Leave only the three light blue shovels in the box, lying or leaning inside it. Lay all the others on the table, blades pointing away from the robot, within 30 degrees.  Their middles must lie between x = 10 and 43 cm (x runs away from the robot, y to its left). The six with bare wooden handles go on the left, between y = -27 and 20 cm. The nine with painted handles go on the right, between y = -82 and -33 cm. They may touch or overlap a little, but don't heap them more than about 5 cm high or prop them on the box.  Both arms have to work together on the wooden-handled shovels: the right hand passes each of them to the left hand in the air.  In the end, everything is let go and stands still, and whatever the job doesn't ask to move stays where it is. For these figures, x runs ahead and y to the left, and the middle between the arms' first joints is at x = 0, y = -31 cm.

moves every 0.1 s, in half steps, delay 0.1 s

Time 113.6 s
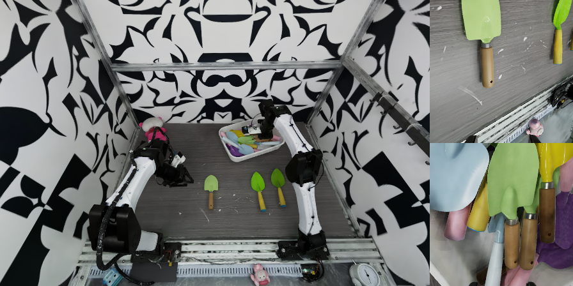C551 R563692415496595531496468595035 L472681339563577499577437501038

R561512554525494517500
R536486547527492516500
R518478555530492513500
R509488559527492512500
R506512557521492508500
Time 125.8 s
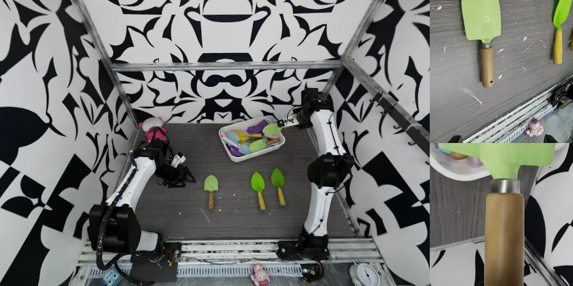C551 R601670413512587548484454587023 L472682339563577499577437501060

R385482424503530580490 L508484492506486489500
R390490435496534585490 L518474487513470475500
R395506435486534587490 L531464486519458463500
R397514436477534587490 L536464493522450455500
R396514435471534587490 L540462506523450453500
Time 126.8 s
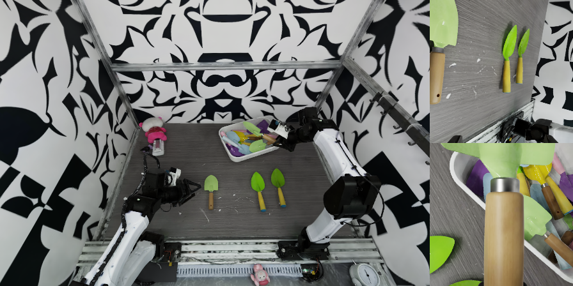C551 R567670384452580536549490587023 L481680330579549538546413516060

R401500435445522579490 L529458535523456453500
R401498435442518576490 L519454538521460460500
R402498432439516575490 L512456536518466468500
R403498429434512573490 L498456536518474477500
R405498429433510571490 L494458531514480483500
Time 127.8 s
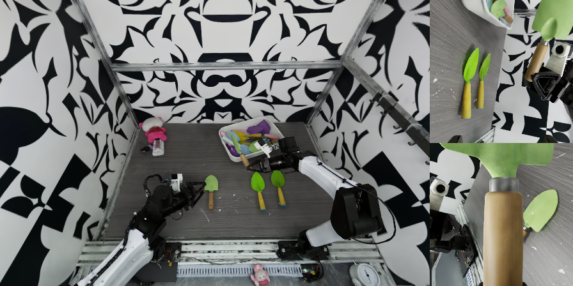C551 R531678352407536500533586539023 L487677332577526558521403516060

R435482457454494540490 L498482510509496496500
R441478467463492536490 L498482510509496496500
R447480469468492532490 L498482510509496496500
R449484468473492527490 L500482509509496496500
R449490468474492525490 L500482509509496496500
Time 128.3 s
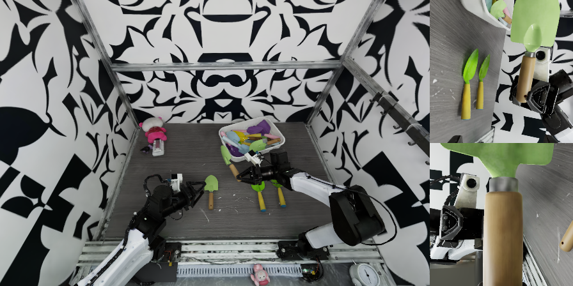C551 R521678342402519491517597516023 L487677332577526558521403516060

R446498467478492521490 L498482510509496496500
R445502465481494517490 L498482510509496496500
R452500471490498511490 L498482510509496496500
R461500480497502508490 L499482507509496496500
R475502498502506505490 L500482509509496496500
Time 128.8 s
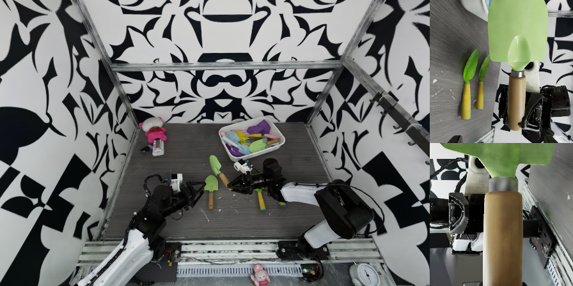C551 R511679332402508482508600503023 L487677332577526558521403516060

R486508508502508504490 L500482509509496496500
R495514513500508500490 L498482510509496496500
R496516511500506500490 L498482510509496496500
R497516508 L498482510509496496500
R497516508 L499482507509496496500
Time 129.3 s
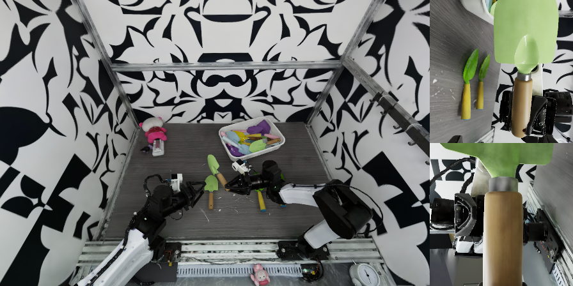C551 R509677332402506483505600504023 L487677332577526558521403516060

R497518508 L499482507509496496500
R497518508 L499484507509496496500
R497518508 L499484507509496496500
R496520506 L499484507508498494500
R497520508 L499486507508498494500
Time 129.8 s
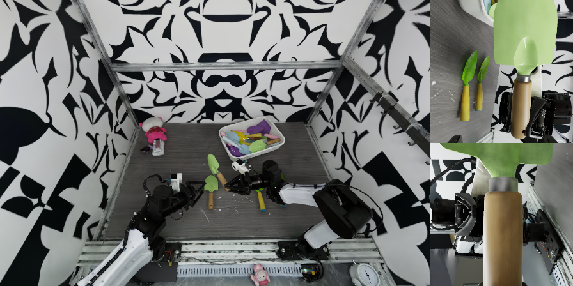C551 R509677332402506483505600504023 L487677333577525559520403515060

R497520508 L500486504507498497500
R496520506 L500488504507498497500
R498518505 L500488504505498498500
R498518505 L498488505505496498500
R498518505 L498488505505498498500
R497518508 L498488505505498498500
R496518506 L500488504505498498500
R498516505 L500488504505498498500
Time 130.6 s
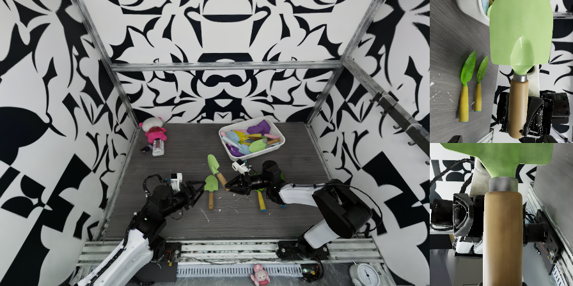C551 R509678332402506484505600504023 L487677333577524559520403514060

R498512505 L498488505505498498500
R498512505 L498488505505496498500
R498512505 L500488504505498498500
R497512503 L500488504505498498500
R498512505 L498488505505498498500
R498512505 L498488505505498498500
R497512503 L515492513505500496500
R497512503 L531494521504504494500
R497512503 L553498535501508493500
R497512503 L565492543503508492500
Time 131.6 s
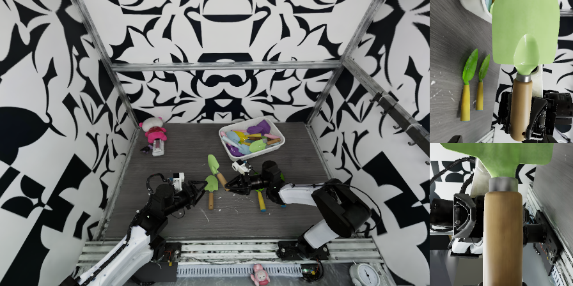C551 R509678332401506484505600504023 L490679334578527557521404517060

R497512503 L563474544510508487500
R499510503 L559450544517504484500
R501506502 L549434546524498480500
L545438541523498483500
L536448537518496487500
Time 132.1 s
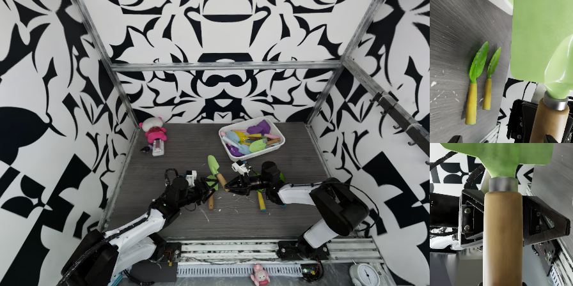C551 R508679333401507485506600503023 L501686340580532551524405521060

R498498496 L532452532517496488500
R495496489501492502490 L531450526517498488500
R494496481501490502490 L531450521516500486500
R491494475501486502490 L534450518514502487500
R491492471503484503490 L538448516514504487500
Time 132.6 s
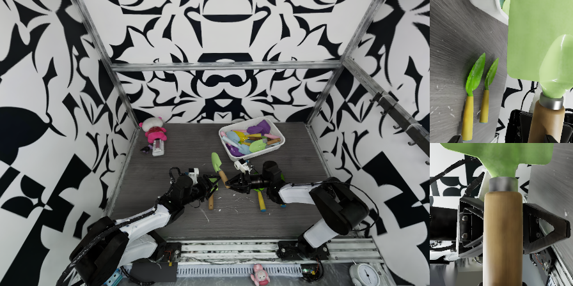C551 R510681337401508493508600502023 L503687344578531555523405521060

R491490469503482503490 L540450515514506487500
R490490463502480504490 L537448510516508486500
R488490457502478504490 L535448504516510486500
R486488454502476504490 L533446501514510487500
R486488454502476505490 L532446499514510487500
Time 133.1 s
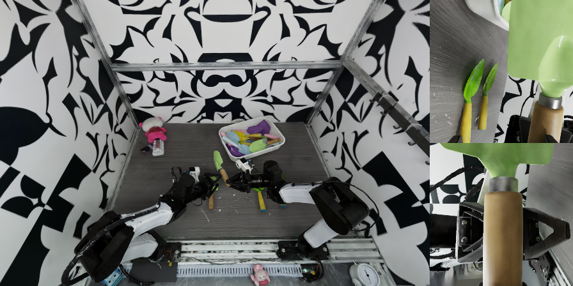C551 R510681339400509496508600502023 L504687346576531556523405522060

R486488454502476505490 L532446499514510487500
R486488454504474505490 L532446499514510487500
R486488454504474505490 L532446499514510487500
R486488454504474505490 L532446499514510487500
R486488454504474505490 L515442489514512487500
R486488454504474505490 L498438477514512487500
R486488454504474505490 L483430466515512489500
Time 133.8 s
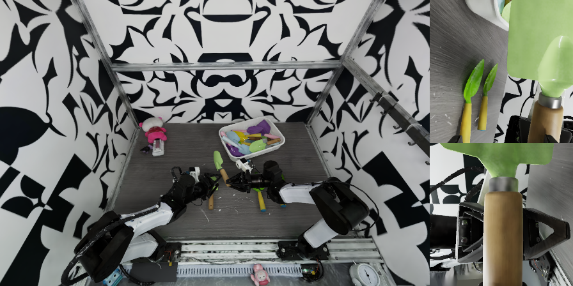C551 R510681338400508495508600501023 L504686346577530556522405521060

R490488463503478503490 L467438460513510490500
R502490495503494503490 L472474471505504498500
R505492515 L484506483
R504494520503508501490 L497520493494502507500
R505494522503508501490 L511520506496502506500
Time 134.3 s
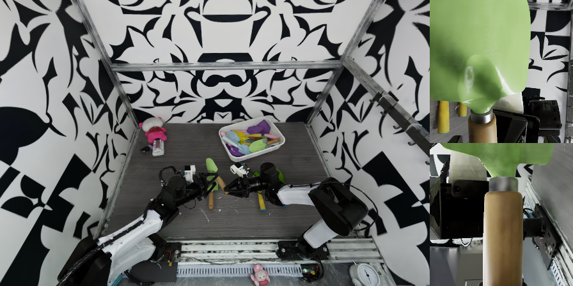C551 R508680329402506480506600503023 L500675341581521555516402513060

R503496523503510501490 L524514514
R503496523502510499490 L530508519
R503496523502510499490 L530484524509500496500
R504498524502510499490 L527462527516498491500
R504496524502510499490 L523460527516498491500
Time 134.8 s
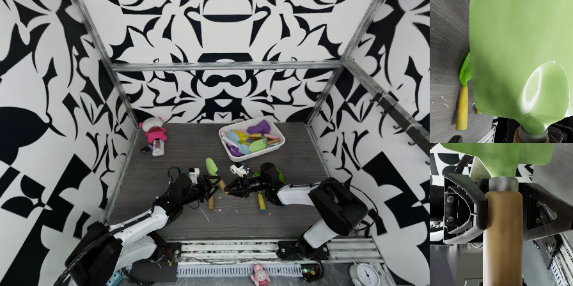C551 R508680329402506480506600503023 L504684341581530551522405520060

R504496524502510499490 L521462523514498492500
R504496524502510499490 L521464523514498492500
R504496524502510499490 L521466523514498492500
R504496524502510499490 L519468522512496492500
R503496523502510499490 L513466520512496492500
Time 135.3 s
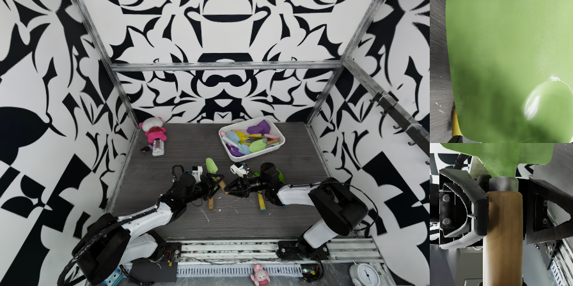C551 R508680330402506480506600503023 L507684344581529551522404519060

R502496519502508499490 L510462517512496492500
R500498511 L509462516511496491500
R499498507 L508466514512498492500
R501496506 L508468512510498493500
R501496506 L508470512510498493500
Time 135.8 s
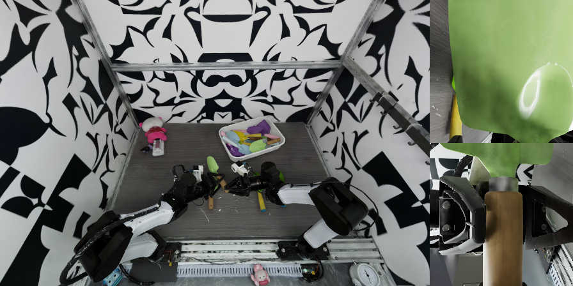C551 R508680331402507483506600504023 L508683344581528552521404518060

R501496506 L506470513510498493500
R501496506 L506468513510498493500
R501496506 L507470510508498494500
R501496506 L505470511508498494500
R501496506 L505470511508498494500
R501496506 L507470510508498494500
R500494504 L505470511508498494500
R500494504 L505470511508498494500
R500494504 L505470511508498494500
R500494504 L507470510508498494500
R500494504 L505470511508498494500
R500494504 L505474511508498494500
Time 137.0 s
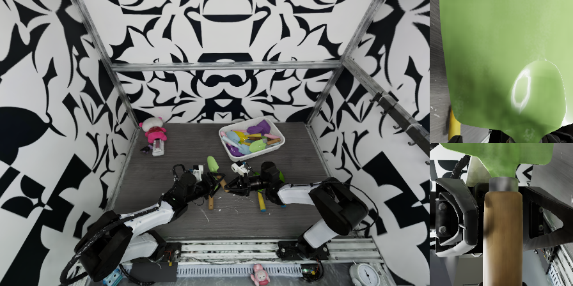C551 R508680332402507483506600503023 L508683345581527552521404517060

R501496502 L504478509506498495500
R501496502 L504478509506498495500
L503478507506498495500
L503478507506498495500
L503478507506498495500
L503478507506498495500
L503480507506498495500
L503480507506498495500
L502484505505498496500
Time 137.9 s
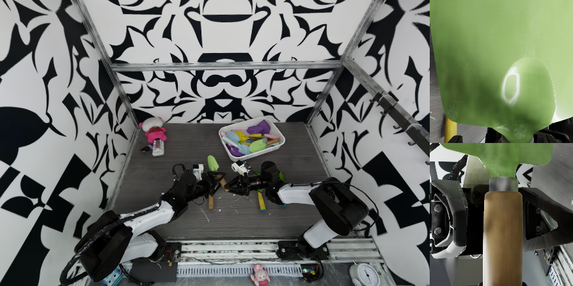C551 R508680332402507484506600504023 L508681345581525553520403516060

L503490503
L503492503
L503492503
L502494504
L502494504
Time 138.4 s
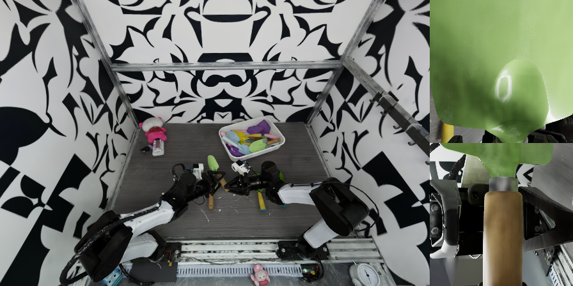C551 R508679332402507484506600504023 L508680346581524554519403515060

L501496502502500499460
L501498502502500499460
L501498502502500499460
L501502502500500500478
L501502502500500500479
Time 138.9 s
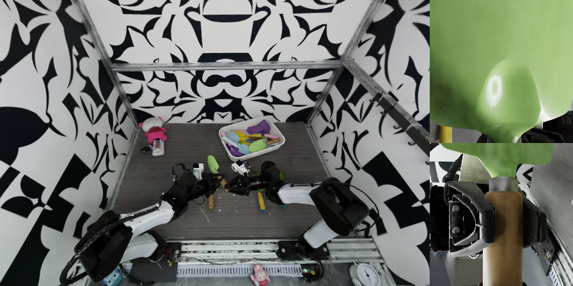C551 R508679332402507484506600504023 L508680346581523554518403514022

L501502502500500500479
R500498500500500500516 L501502502500500500479
R500498500500500500516
R500498500501500502514
hold
R499506498 L500496500
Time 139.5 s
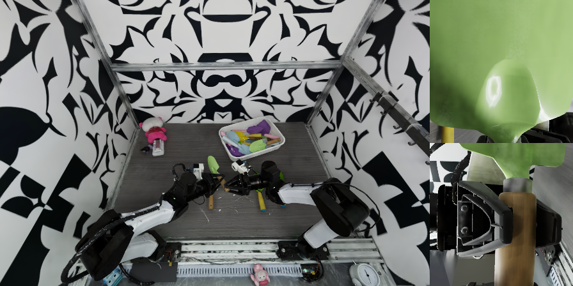C551 R508678332401506484506600505038 L508681346581524554519403515022

R499508498
R521506504
R543506509
R565506517500500496500 L483496490
R573510516503498492500 L465494481
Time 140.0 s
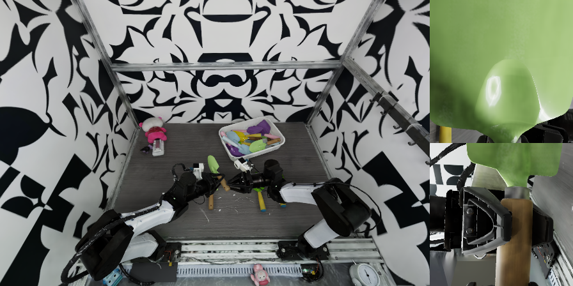C551 R513677337401505488505600508038 L508680346581523554518403514022

R559516509505494487500 L449500479497502517490
R544524505504490485500 L439512481493502534490
R531528501503490483500 L440536483488508551490
R530534500503492481500 L443546484483512560490
R532534503506492480500 L440554479481516570490
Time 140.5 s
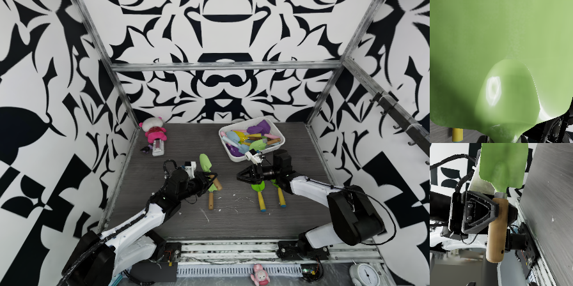C551 R522675343401512491510597521038 L499677346577532556529405514022

R534532507510492478500 L436560469479518575490
R534532518517492475500 L433562462475522581490
R537544525521494469500 L426568461470524586490
R542554536528492459500 L421578461467526589490
R545556541535490451500 L418584458466528590490
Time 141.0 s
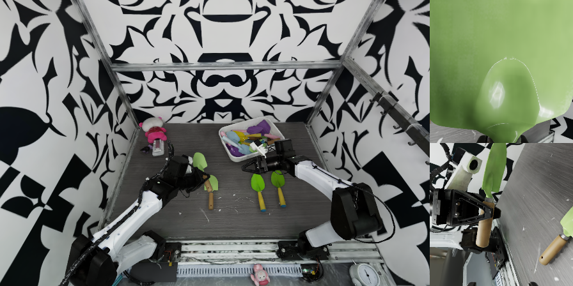C551 R528672353403526496521587544038 L490681345561566544566427517022

R548554544540484447500 L423590455463530589490
R553556540541482445500 L430592457461532590490
R556560536539478441500 L440594459459534586490
R557562534537476440500 L450594461459536584490
R557562534534472439500 L453592464464532571490
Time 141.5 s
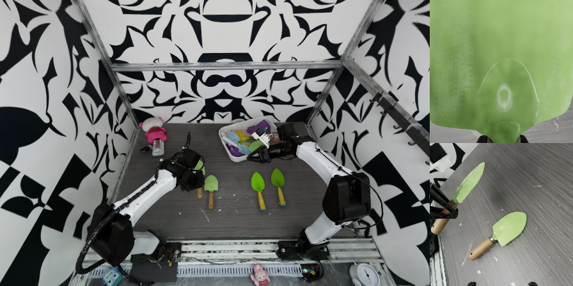C551 R538674369417556509541548577038 L481698342521596517597477511022

R559560535533470437500 L456586469469526558490
R562560536529466437500 L459568472480516539490
R562560536528464435500 L466554478487508525490
R565560537523462433500 L473542479492504517490
R566562534520460432500 L476544476490504513490
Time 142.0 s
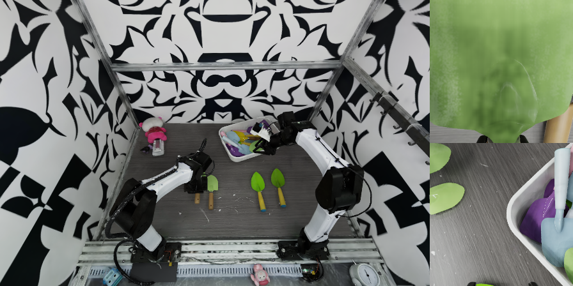C551 R547675382438576519536506593038 L479710342503600507600497502022

R568562535515458430500 L478538475490502513490
R571564536512456429500 L478528475490502511490
R572564538505454428500 L478518475491502510490
R574564539502454427500 L478516475490502511490
R581566545498452426500 L476516471490502511490
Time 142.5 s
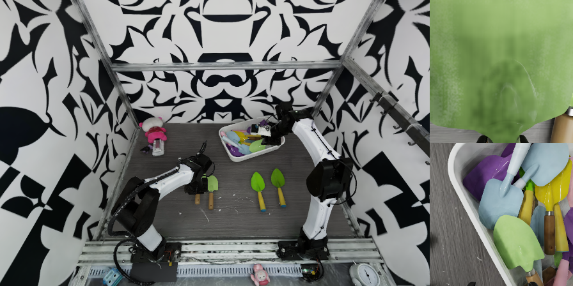C551 R558677397467590529508472596038 L479713342503600508600497502022

R587568547493452424500 L476516471488502512490
R583566540487460436500 L476516471488502512490
R578568529481470447500 L476514471488502512490
R558564503474482466500 L476514471488500512490
R540560487473490479500 L476514471488500512490
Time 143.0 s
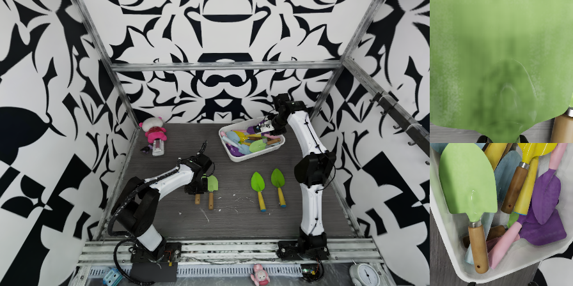C551 R572679413495593537474463589038 L479713342503600508600497501022

R519560470471494489500 L476516471488500512490
R508560464471498493500 L476514471488500512490
R501556467472500497500 L476514471488500512490
R500554471475500498500 L476514471488500512490
R499554472475502498500 L476514471488500512490
